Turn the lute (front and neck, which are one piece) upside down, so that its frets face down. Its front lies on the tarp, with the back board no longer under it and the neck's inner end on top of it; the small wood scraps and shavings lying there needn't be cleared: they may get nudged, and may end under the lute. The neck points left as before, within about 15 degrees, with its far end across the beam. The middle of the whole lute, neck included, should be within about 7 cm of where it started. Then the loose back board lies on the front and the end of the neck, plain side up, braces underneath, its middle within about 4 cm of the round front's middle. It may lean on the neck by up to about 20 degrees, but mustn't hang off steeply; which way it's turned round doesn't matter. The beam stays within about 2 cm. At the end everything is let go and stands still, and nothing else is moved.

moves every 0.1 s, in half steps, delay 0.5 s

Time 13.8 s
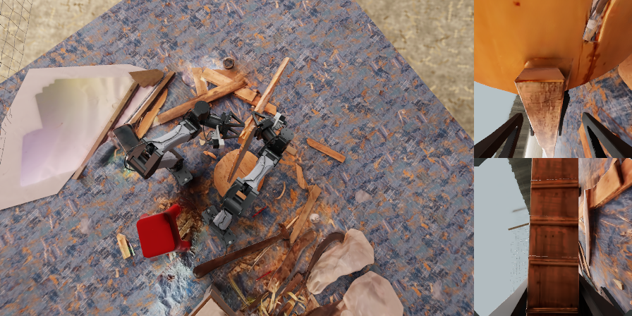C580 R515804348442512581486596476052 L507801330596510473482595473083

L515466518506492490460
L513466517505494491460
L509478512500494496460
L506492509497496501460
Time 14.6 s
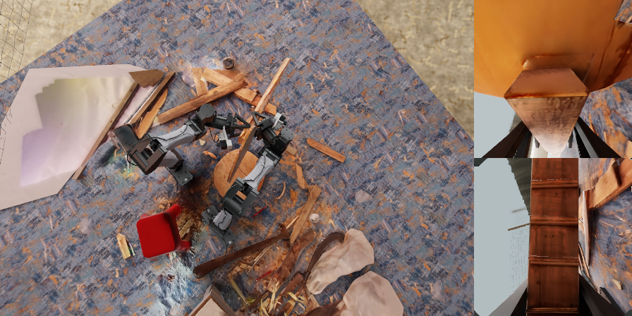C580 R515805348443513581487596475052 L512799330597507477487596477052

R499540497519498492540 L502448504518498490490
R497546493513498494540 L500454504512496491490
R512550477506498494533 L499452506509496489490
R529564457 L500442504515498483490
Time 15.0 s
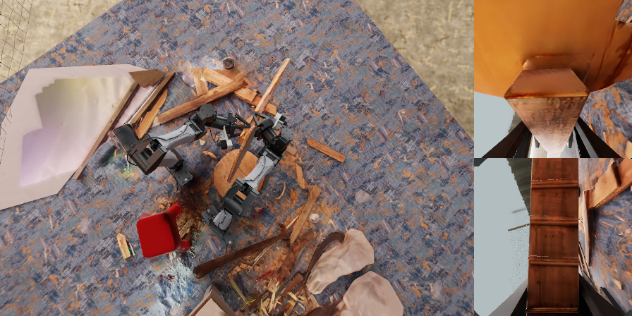C580 R516804348443512581486596476052 L512799331597508476486596476052

R540566433489504503500 L493448512520498482490
R552570417487510502500 L487454522524496479490
R545568425485514502500 L487452522527496479490
R528580423476518502500 L473464540536496475490
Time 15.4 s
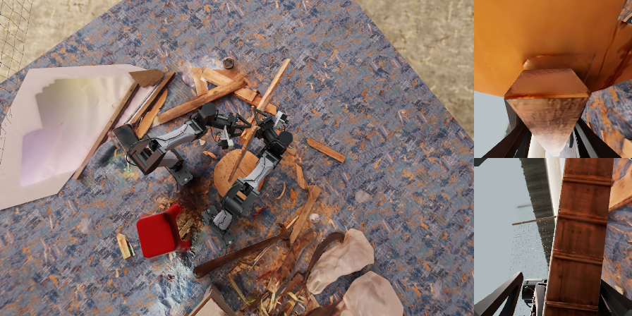C580 R516800348442505582491599487092 L513800331597512477483595475052

R510612422464522506500 L463472550547496472490
R496630441457518516500 L470462538551502470490
R496638449455518520500 L476456525553506467490
R504642439452522518500 L475458522555510468490
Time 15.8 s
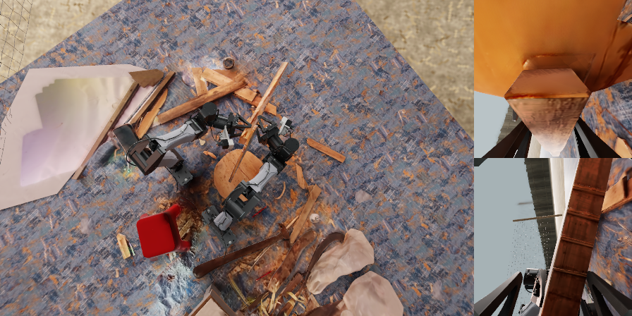C580 R525797336445504583500600495092 L512803333597515479479593469052

R500636446455520520500 L478452513553514467490
R503634429453524516500 L471458525557510467490
R499634425452524513500 L470462531559510468490
R492630437455520517492 L475456518558512470490
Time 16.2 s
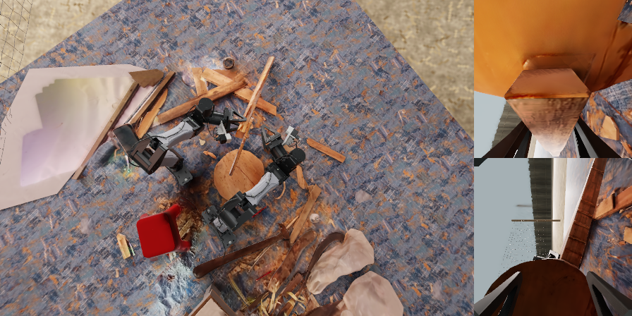C580 R527798329449508586506600494092 L507808341598518487479593470052

R492630425455520517492 L476456516560512471490
R491632415453518516495 L477460514560514471490
R484628425455514520500 L481454508557516471490
R486626415454516519500 L478458513561514472490
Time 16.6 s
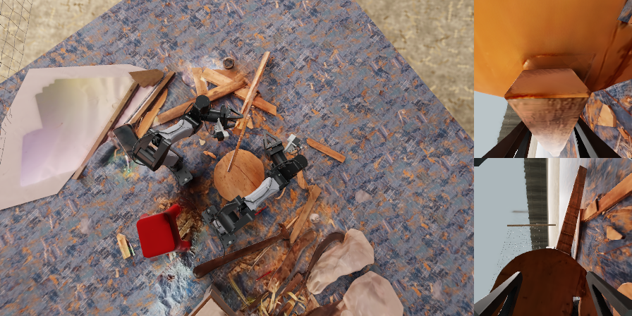C580 R529801322457514589508599489092 L503812346598517490481594473052

R474622431456510523500 L485450502559516472490
R469622416456510523494 L488454497558516474490
R470622403456512523494 L491454492556518473490
R465616416458510526500 L494448487556518473490
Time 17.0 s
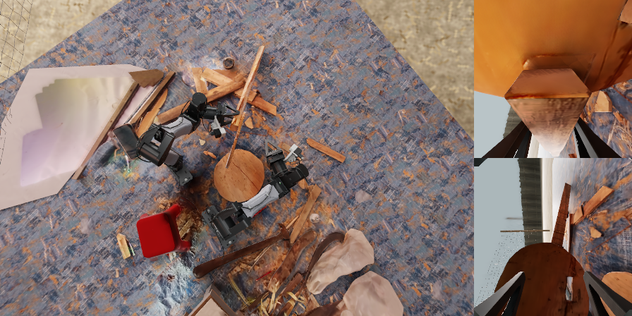C580 R533804314466520592513598483084 L500816351598517493482595476052

R460616411458508526500 L493452489553518474490
R454610425460504527500 L495448490553518474490
R449614411460504527494 L496452488552518475490
R447616398460506527494 L496456488552518475490
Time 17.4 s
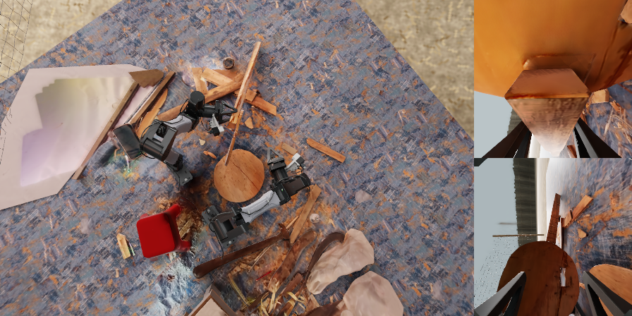C580 R537808304475528593517596476079 L498819354598517495482596479052

R441608415464504532500 L495452485549518476490
R434608411465502535500 L495456485549518476490
R431598428468500534500 L496454484548516475490
R422602416467500536493 L496458484549516476490
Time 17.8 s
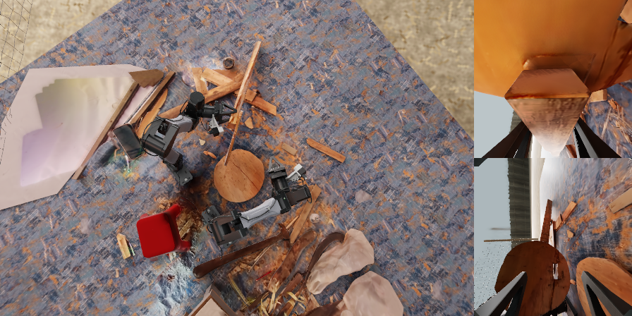C580 R539811297480533592521594471076 L498821354599516495483597480052

R417606405468500537493 L496460484549516476490
R414598425472498539500 L495454485547516477490
R408598424473496540500 L495458485547516477490
R407588441475494541500 L496456484547516477490
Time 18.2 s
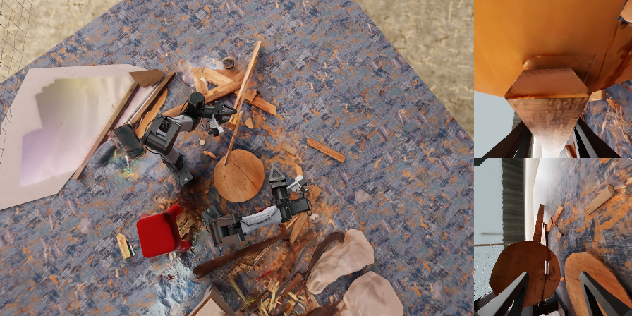C580 R541816285488539591523590464072 L498823354599516495483597482052

R396594433476494544494 L496456484552518475490
R386598426478494545494 L494454482558518474490
R385588442481492547500 L494450482558518474490
R379586441481492547500 L494448482563518473490
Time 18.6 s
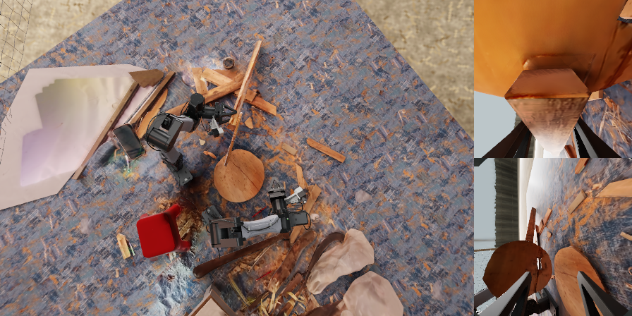C580 R541821275494544589525587458067 L498825354599515495484597484052

R385574459485488547500 L494446482562518474490
R371578458486490550494 L494446482569518471490
R365576461488488551494 L493448484573516472490
R368568474491488553500 L493448484573516472490
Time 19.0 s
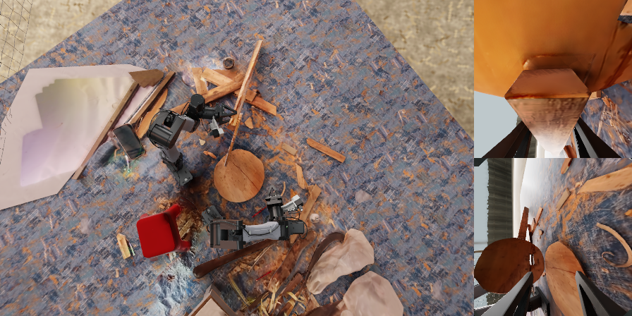C580 R539827266499549587525584452061 L498827354599514494485598487052

R370560480493486554500 L492448486577514474490
R371554485496486553500 L492450486579512473490
R367554485496488556500 L493452489581510474490
R369550489499488560500 L493454489581510474490
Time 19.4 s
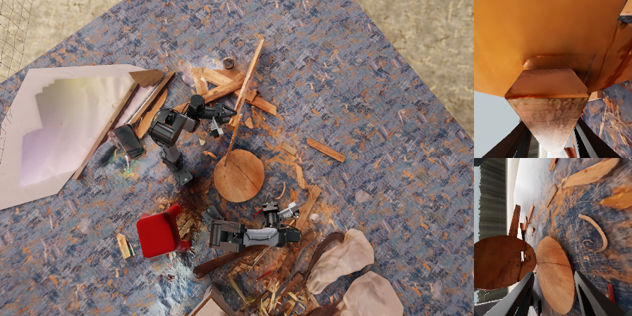C580 R535833259501554584526581448056 L498826354599512492487599489052

R369544496500488558490 L492456490581508474490
R371540501502486559490 L492458490583508475490
R369540505503488560495 L491458492583506475490
R371536504503488560500 L491458492582506477490
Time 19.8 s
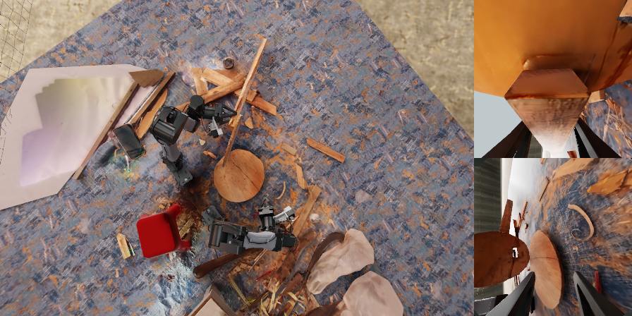C580 R533837256502556583528579446056 L498826354599510490489599491052

R370536506505488561500 L491458492583506475490
R372534507505488561500 L490460494583504475490
R374530511507488562500 L491460495582504477490
R379524515508488561500 L496460495579504478490
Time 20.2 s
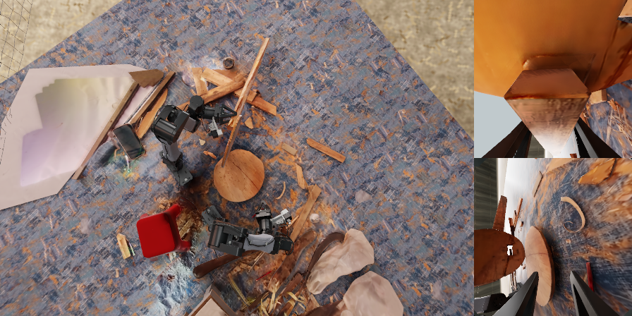C580 R530839253503558581529577444046 L498825353599508489491599492052

R382520518508488561500 L498462496577504481490
R382520518508488561500 L499464497575504480490
R382520518508488561500 L499464497574504482490
R381520519509490562500 L498466499574504482490
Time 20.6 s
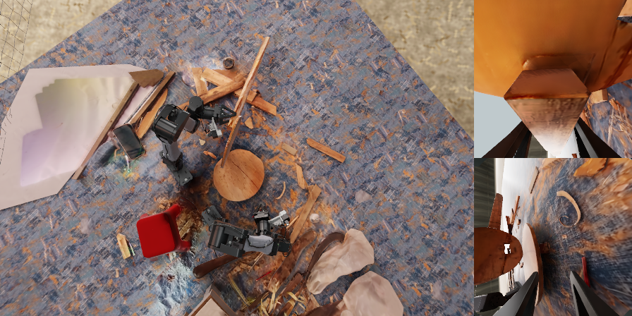C580 R528841251502559581529577443046 L497825353599507489493600496052

R391512518509492559500 L498466499574502482490
R414498516508494549500 L498466499574502482490
R437486511508496537500 L498466499574502482490
R453482512507498530500 L498466499572504481490
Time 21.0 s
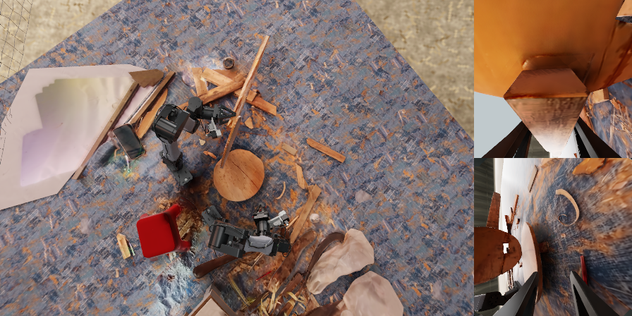C580 R526843252499559580527577443046 L497824353599506489493600497052

R462482510506500525500 L498466499574504482490
R470484510506500520500 L501466498571502482490
R479486508505500515500 L501466498571502482490
R485488505503500511500 L501466498571502482490
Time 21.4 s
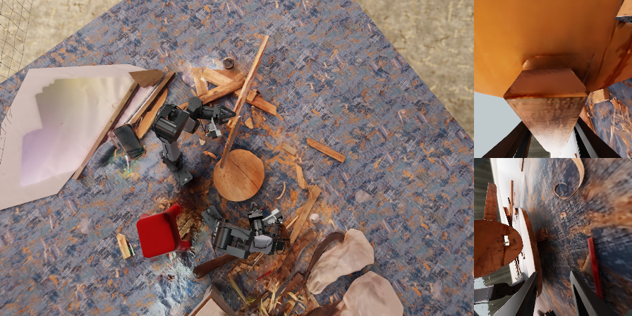C580 R518846252489558581519581444046 L497824353599506489494600497052

R491492504503500507500 L501466498571502482490
R496496502 L501466498571502482490
L501466498571502482490
L501466498571502482490
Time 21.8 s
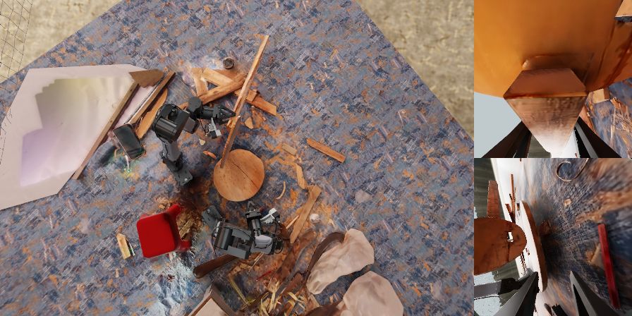C580 R514845253484555582512583446046 L497824353599506489494600497053

L501466498571502482490
L501466498571502482490
L501466498571502482490
L501466498571502482490
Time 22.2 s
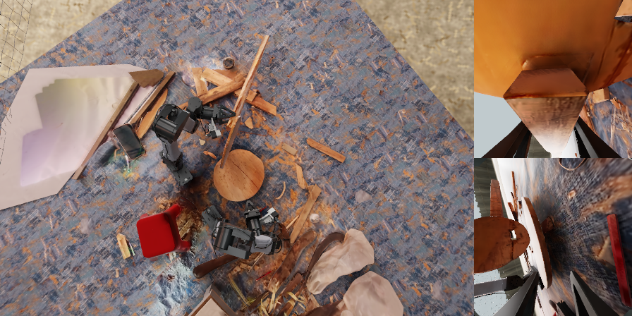C580 R513844254483554582510584447046 L497824353599506489494600497053

L501466498571502482490
L501466498571502482490
L501466498571502482490
R500504507 L501466498571502482490
R500506516 L501466498571502482490
R495512535 L501466498571502482490
R498516550 L501466498571502482490
R503514558497504493500 L501466498571502482490
R515506560497508489500 L501466498571502482490
R525502548498512487500 L501466498571502482490
R530498535502512489500 L501464498569502483490
R533488522503514490474 L501454498558502486490
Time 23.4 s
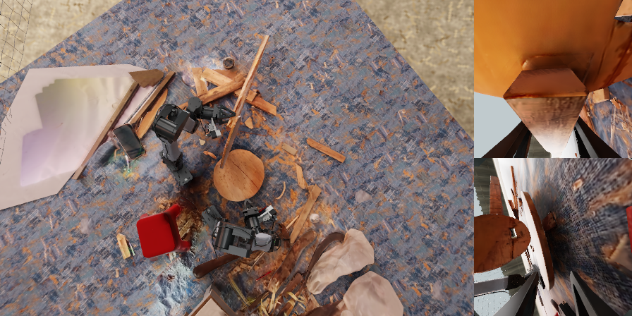C580 R508846259477553582508585448046 L497824353599506489494600497053

R528476519505512491474 L501444498547502491490
R523448523511512490466 L501422498539500493490
R515426530513512498473 L501406498529502494490
R512416526511516504477 L504400500522502495490
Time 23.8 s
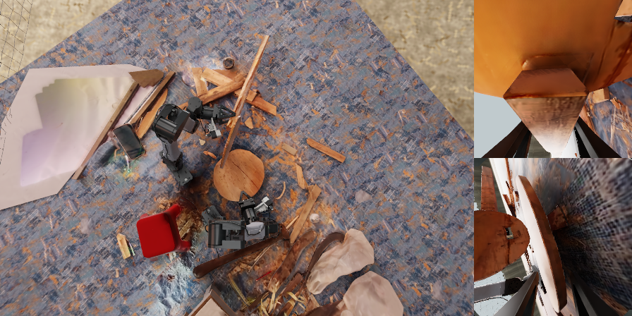C580 R507847266478555581508584446040 L497824353599506489494600497053

R517418518506516506482 L508402507511500497490
R539428498501520503486 L512406526502492504490
R560432482497522498488 L516402543499484506490
R578430472500524496488 L517404550498476511490
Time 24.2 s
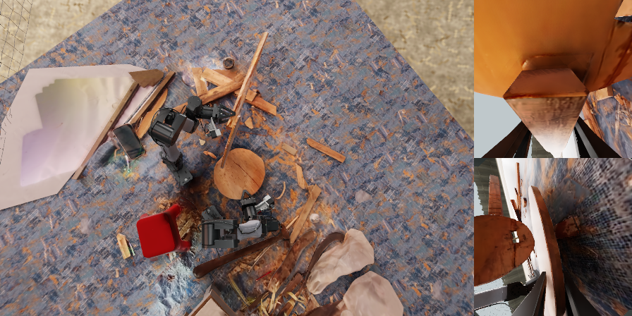C580 R509840269484548586512588453019 L497820353599507491493600504053

R585428467505526491488 L514408550499470513490
R568434476510520495490 L510418538503474511490
R565432478516518496490 L506422529503476514490
R567428478518518497490 L508420521505478515490
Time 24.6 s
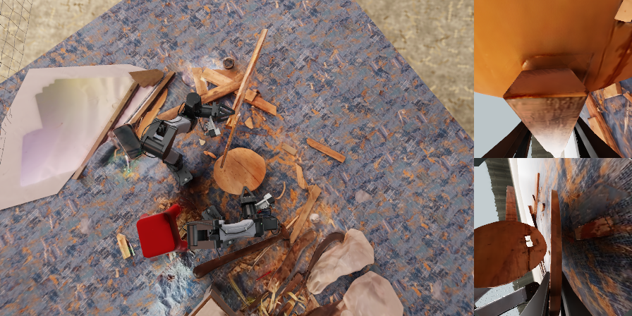C580 R512828270490545589503589455012 L497813355599514495486599498053

R564430480518518494490 L509412517508484510490
R570428477520518491490 L506406513513484510490
R572426473521520492490 L503404514516482512490
R566430479522518495490 L507400511519486507490
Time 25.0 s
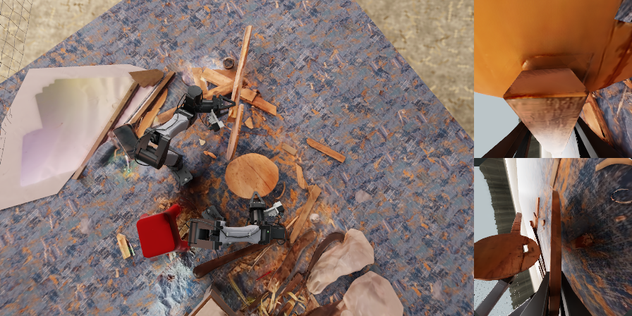C580 R521824265499547588500588453012 L496812361596526508475596486053

R571428475523520493490 L502406508518484509490
R575424473526520492490 L497414505515482514490
R564430480525518494490 L501412505516486508490
R569430474524518491490 L495418501513484513490
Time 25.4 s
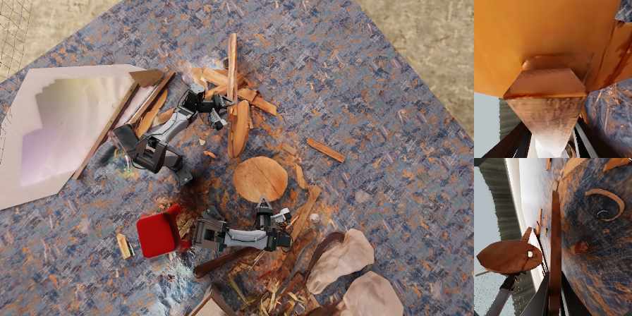C580 R530820259506547588494588453012 L494815362588544516461588473053

R569428471526520492490 L489426498511482516490
R576426464526522495490 L484434492509480524490
R579428459526524495490 L477440488507478527490
R571428463527522498490 L472446485506476532490
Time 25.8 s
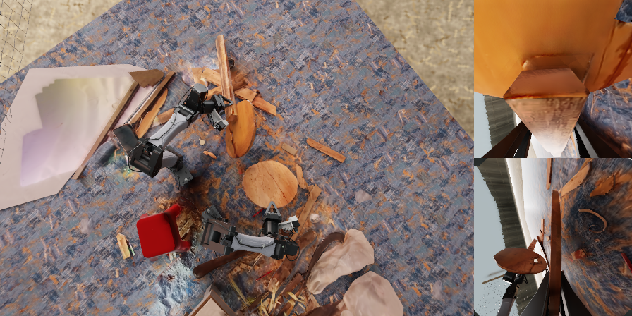C580 R541816252513545588489589456012 L491816361577560522448579468053

R565430467528522500490 L467450485508474533490
R554428472527520502490 L466452482507476535490
R547428477527520502490 L468454483512476535490
R535426484527518505490 L471456482511476537490
